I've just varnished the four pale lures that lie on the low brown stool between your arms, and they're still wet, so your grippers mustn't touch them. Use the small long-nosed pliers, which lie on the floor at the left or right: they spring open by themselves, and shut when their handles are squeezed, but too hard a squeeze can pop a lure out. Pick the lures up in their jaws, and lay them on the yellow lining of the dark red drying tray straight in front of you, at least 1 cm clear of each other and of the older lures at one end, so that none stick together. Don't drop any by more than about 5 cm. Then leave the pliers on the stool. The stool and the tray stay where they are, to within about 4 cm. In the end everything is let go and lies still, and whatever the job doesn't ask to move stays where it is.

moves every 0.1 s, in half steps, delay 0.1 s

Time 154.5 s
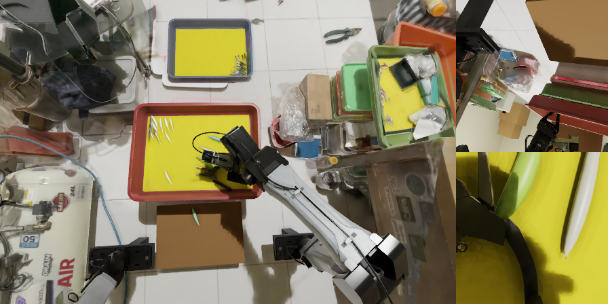C580 R511663263478597504523501597000 L496638164540568561408529527091

R494414512506500505500
R477386529515500511500
R474400532518500514500
R477424529518500514500
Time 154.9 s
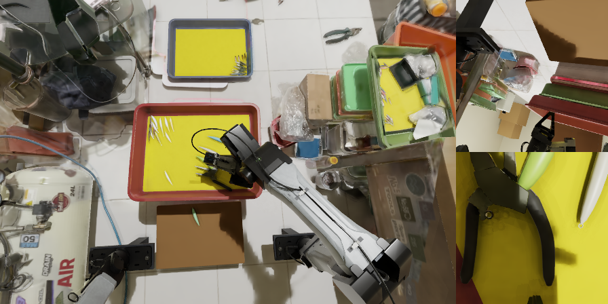C580 R513657261482598499523505597000 L496638164540568561408529527091

R482444523517500513500
R482446523517500513500
R482446523515500514500
R483446520514500512500
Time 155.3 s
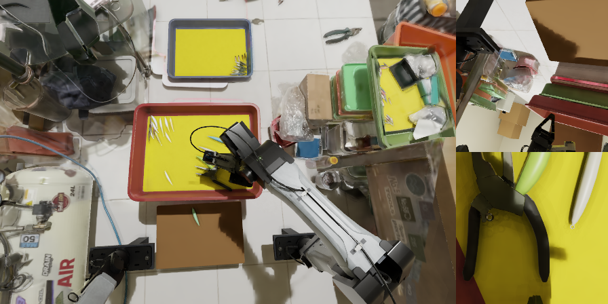C580 R512656262481598501523504597000 L496638164540568561408529527091

R486450518513500511500
R491462512509500508500
R496480505505500504500
R498496501
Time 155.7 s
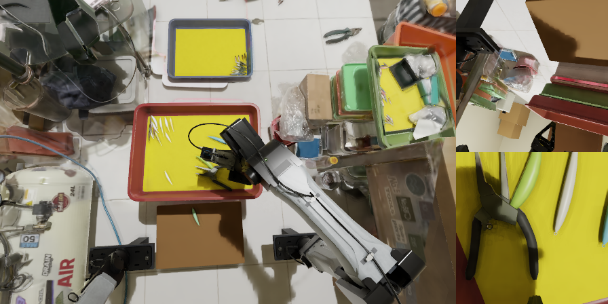C580 R510649264477597506523499597000 L496638164540568561408529527091

hold
hold
R498520501498500494526
R498540501496500488526
R496558501495500484516
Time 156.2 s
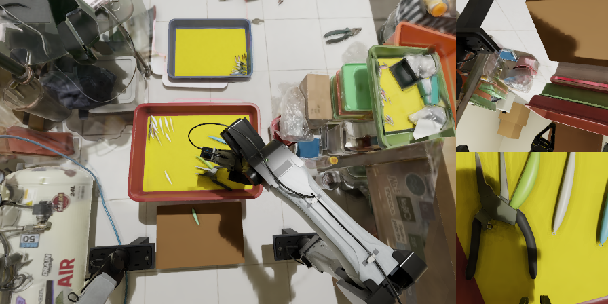C580 R511649265478597507524499597026 L496638164540568561408529527091

R494570499493498480500
R496570501494500482500
R499556498495500486500
R500550497495500489500
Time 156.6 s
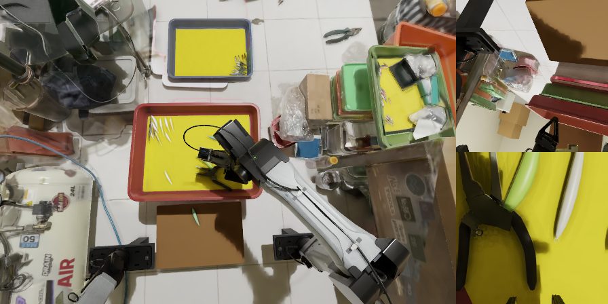C580 R510655265483598506523498597026 L496638164540568561408529527091

R501552494495500489500
R502556493493500490500
R503558490493498490500
R507556485492498489500
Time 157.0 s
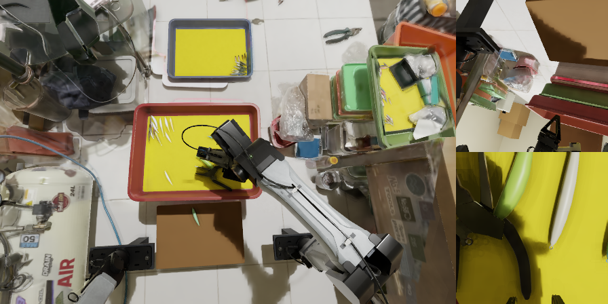C580 R509657266484598507524497597026 L496638164540568561408529527091

R508558484490498490500
R508560484490498490500
R508560484491498492500
R508556484490498490500
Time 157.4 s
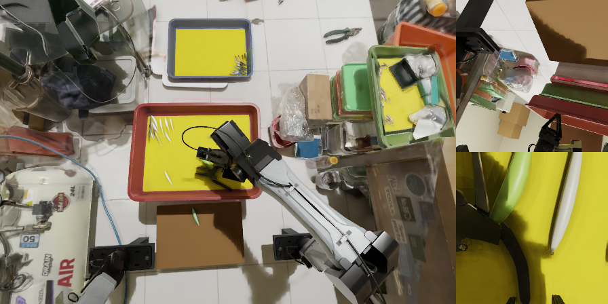C580 R509659267484598507524496597026 L496638164540568561408529527091

R510550483490498490500
R508544484491498492500
R508542484491498492500
R508542484491498492500
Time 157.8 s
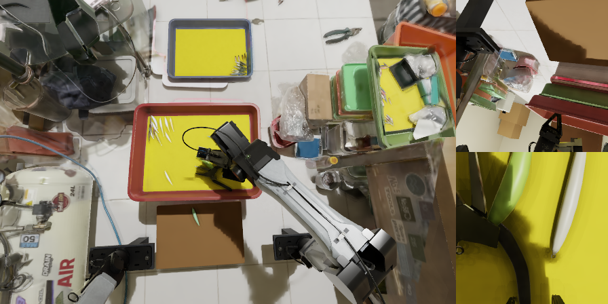C580 R509660267485599507524497597026 L496638164540568561408529527091

R508542484491498492500
R508536487492498493500
R504522492496500495500
R500508497
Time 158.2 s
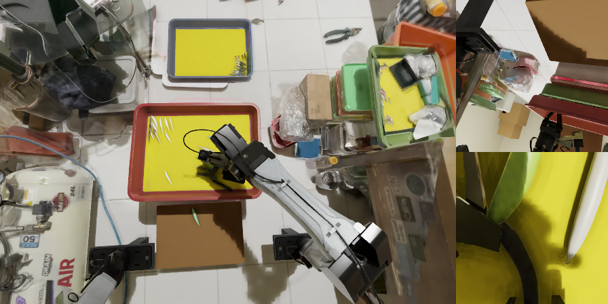C580 R510665265488599503523500597026 L496638164540568561408529527091

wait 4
R498504497
R498504497500500500494
R499504498500500500494
R500504500500500500488
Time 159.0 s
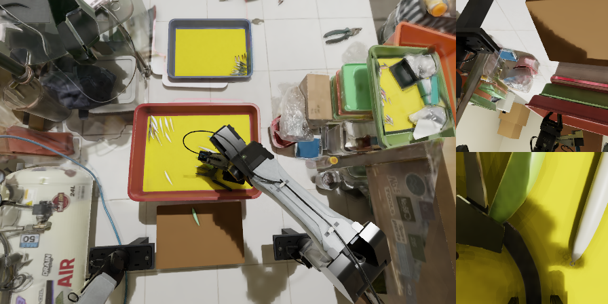C580 R510665264489599503523499597022 L496638164540568561408529527091

R501504502500500500489
R501504502500502500491
R504504502500502500494
R504504502500502500494
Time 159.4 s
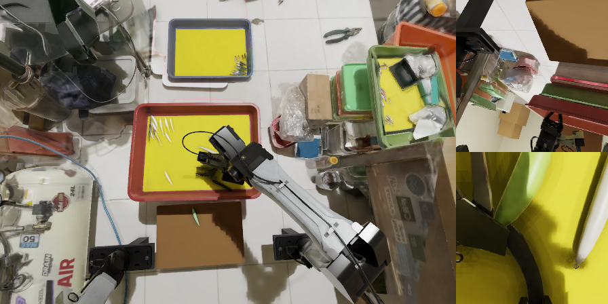C580 R509665264488599503523500597010 L496638164540568561408529527091

R504504502500500500495
R504504502499500498504
R504504502
R504504502
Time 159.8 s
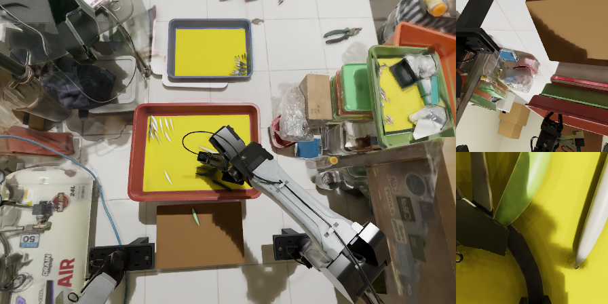C580 R509665264488599503523500597010 L496638164540568561408529527091

R504494502
R504484502
R503462500
R501442502
R496416508
R486396515508500507500
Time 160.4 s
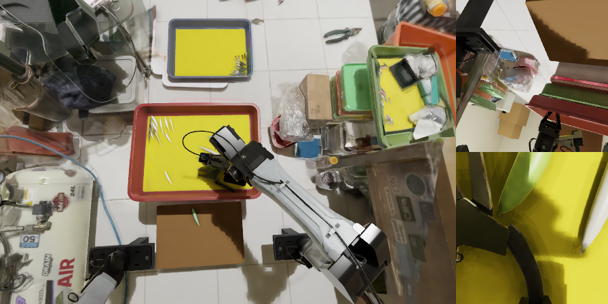C580 R511662262492600500523502597010 L496638164540568561408529527091

R485414516510500510500
R485438516510500510500
R492456509507500510500
R492456509507500510500
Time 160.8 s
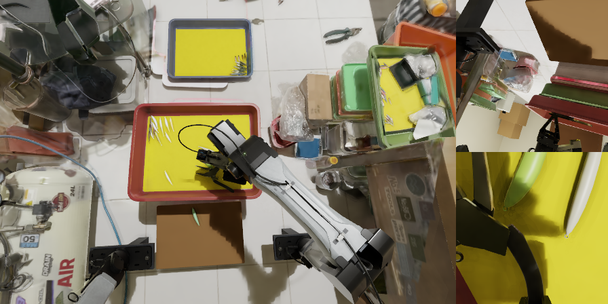C580 R511657263492600501523501597010 L496638164540568561408529527091

R492456509507500510500
R490456507506500508500
R490460507506500508500
R494470505506500508500
R497480500504500505500
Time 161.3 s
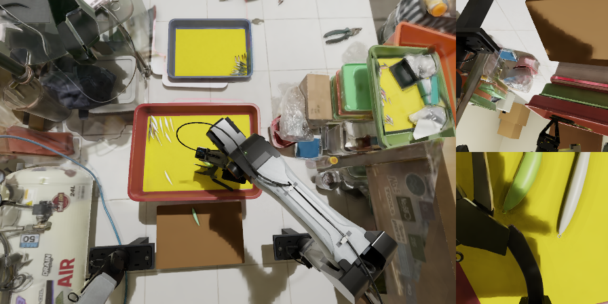C580 R510653264490599503523500597010 L496638164540568561408529527091

R498488497
R497496500
hold
hold
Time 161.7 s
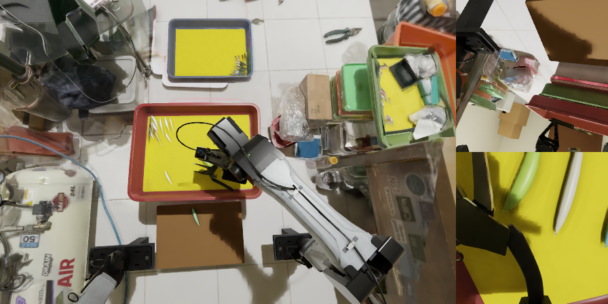C580 R510651265489599504523498597010 L496638164540568561408529527091

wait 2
R499482476
R499462451498496501500
R495460429498494501500
R491470417500494503500
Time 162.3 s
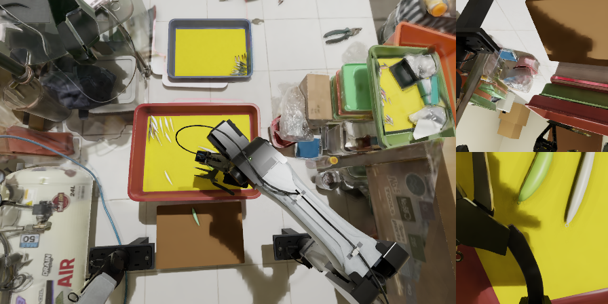C580 R510647259489599503521500598010 L496638164540568561408529527091

R495490412497494500500
R505520405494496495500
R507536405491496492500
R509540407492498493500
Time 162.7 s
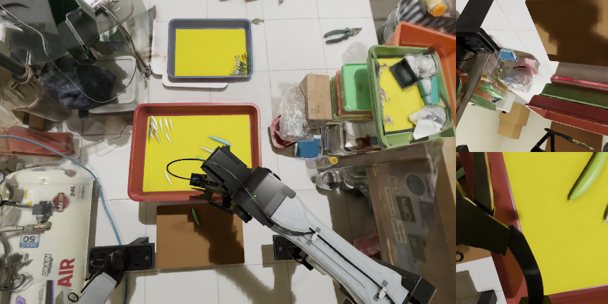C580 R508644244487599502515500599010 L496638164540568561408529527091

R503544413494498495500
R505550415495498494500
R506554416495498494500
R509562421494498492500
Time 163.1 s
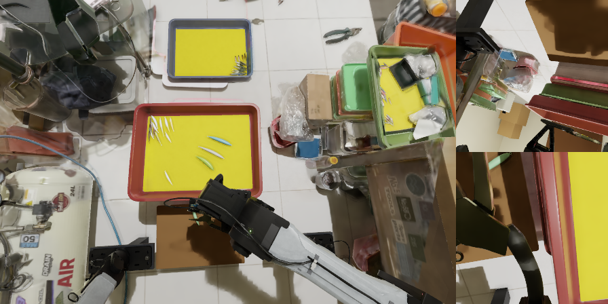C580 R507649230487599500510502600010 L496638164540568561408529527091

R510566426495500494500
R511570427495500494500
R512576432496500491500
R514582438496500491500
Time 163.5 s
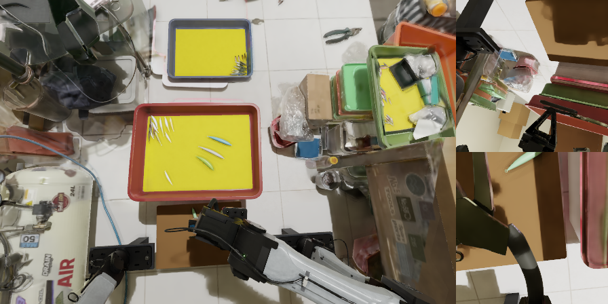C580 R506656220487599498506503600010 L496638164540568561408529527091

R515586442496500491500
R519592449496502491500
R520600456497502490500
R523604461496502488500
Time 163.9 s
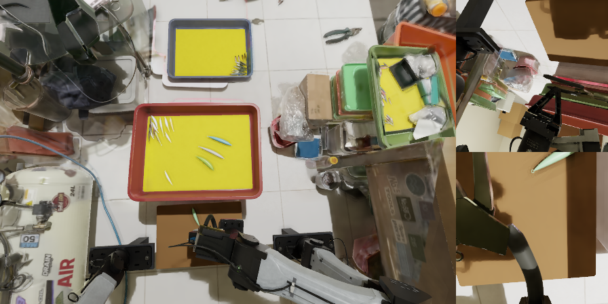C580 R504668211484599497504503600010 L496638164540568561408529527091

R528612470497502485500
R531616478497502482500
R533594484497502482500
R535578487498502484500
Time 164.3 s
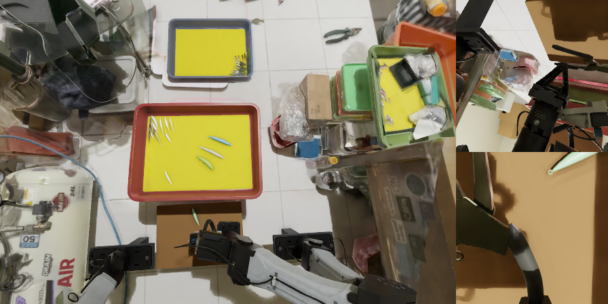C580 R504681208486599496504504600010 L496638164540568561408529527091

R530566490499502488500
R530564490499500488500
R536564491498500484500
R536550491499500486500
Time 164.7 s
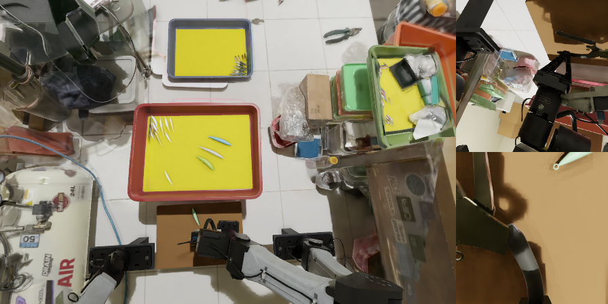C580 R503687208485599496505504600010 L496638164540568561408529527091

R533540491499500486500
R531532492499500488500
R530532493499500488500
R530532493499500488519
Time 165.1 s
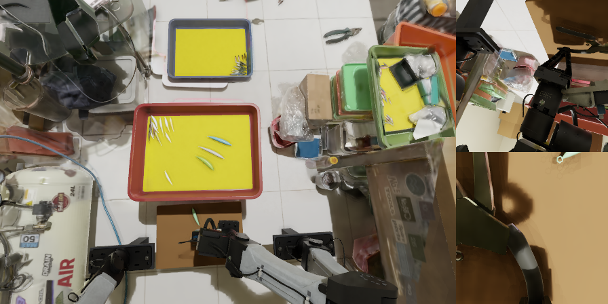C580 R504688208486599496504505600010 L496638164540568561408529527091

R530532493499500488519
R528526494499500488511
R519516496500500493500
R509508498
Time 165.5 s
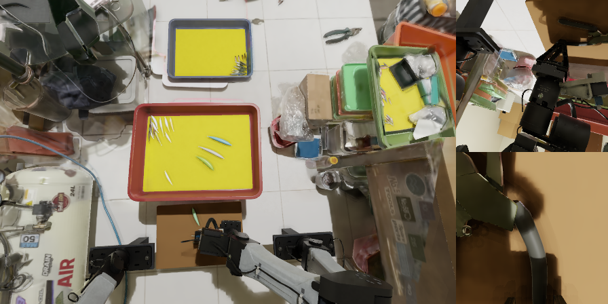C580 R507691207491599495505505600028 L496638164540568561408529527091

R504504499
R501482502
R501460502
R480444493504500502530
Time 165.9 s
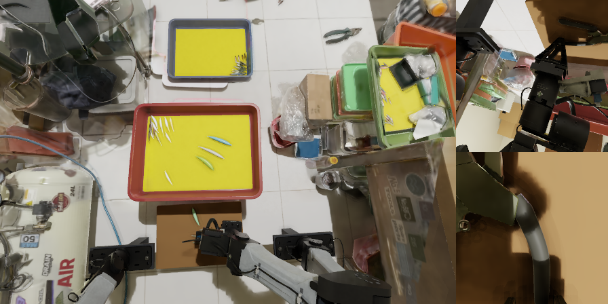C580 R510691206495600494505506600028 L496638164540568561408529527091

R441428487505500511530
R414434484509500516514
R419446488509502513500
R436464490509504508500
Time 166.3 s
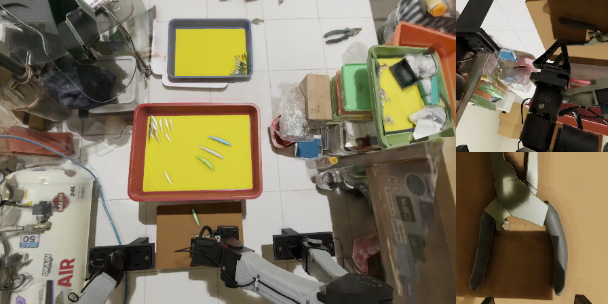C580 R504684202493600495503505600058 L496638164540568561408529527091

R451478494508504504500
R459480498508504504500
R462480498508502504500
R464480502506502505500
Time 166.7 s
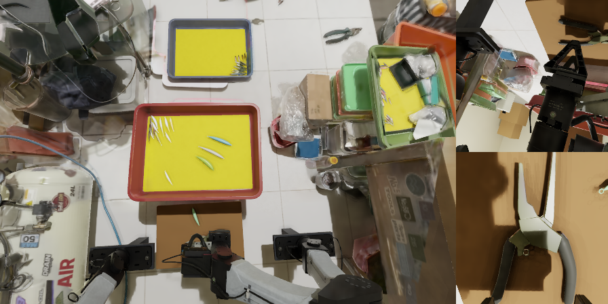C580 R497682200492600497503503600058 L496638164540568561408529527091

R466480500505502504500
R468480501505502504500
R466480500505502504500
R468482501505502504500
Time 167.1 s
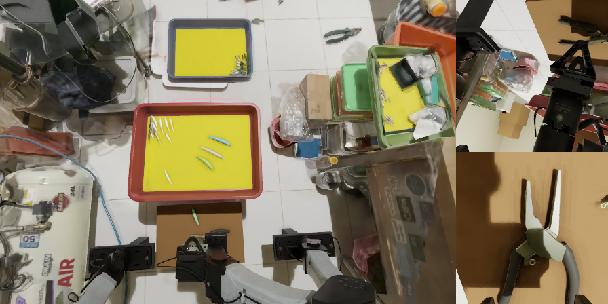C580 R495682198492600498503502600058 L496638164540568561408529527091

R472482503505502504500
R479484505505500504500
R480484507504500505500
R483484507504500505500
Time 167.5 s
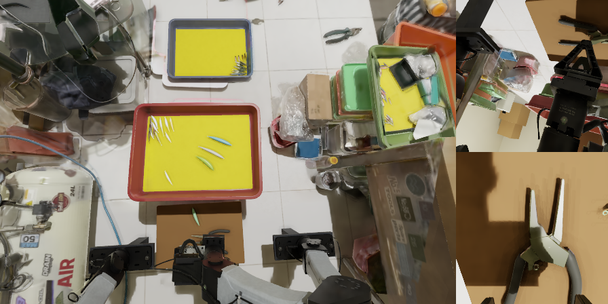C580 R494681198493600499504502600058 L496638164540568561408529527091

R483484507504500505500
R483484507505500504500
R485486506504500505500
R489492505
R497498502
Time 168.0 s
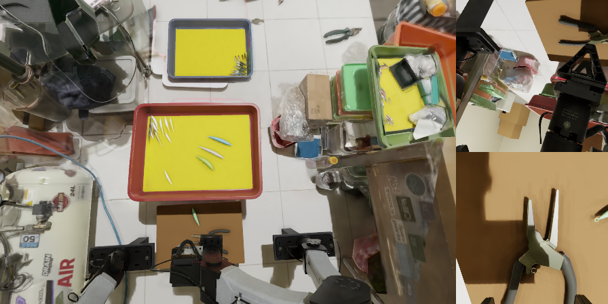C580 R492680199491600500504500600058 L496638164540568561408529527091

hold
hold
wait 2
R484510505500502500495
R467522509500506500495
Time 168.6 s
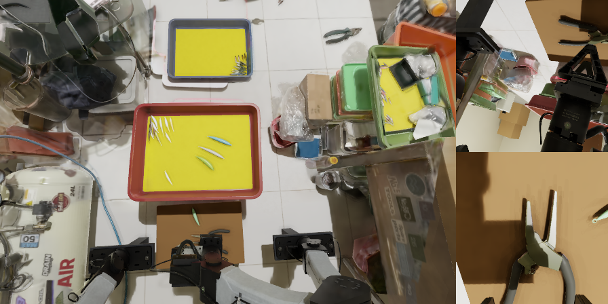C580 R491680199491600500504500600056 L496638164540568561408529527091

R461536514500506500490
R461544514500508500490
R474544512500508500492
R484542512500508500500
